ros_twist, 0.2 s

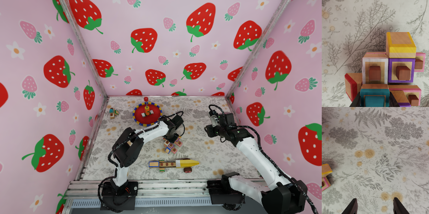R 297 -232 189, 61 16 -78, 26 -96 0, 43. L 284 3 78, 18 -14 -97, -64 -77 -1, 31. Camera -114 86 904, 63 -2 -78, -2 -100 2

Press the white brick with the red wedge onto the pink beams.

right_twist: {linear: {x: 0.000, y: 0.000, z: 0.000}, angular: {x: 0.00, y: 0.00, z: 0.00}}
right_gripper: {position: 0.044}
left_twist: {linear: {x: 0.031, y: -0.020, z: 0.026}, angular: {x: 0.02, y: 0.02, z: -0.67}}
left_gripper: {position: 0.000}
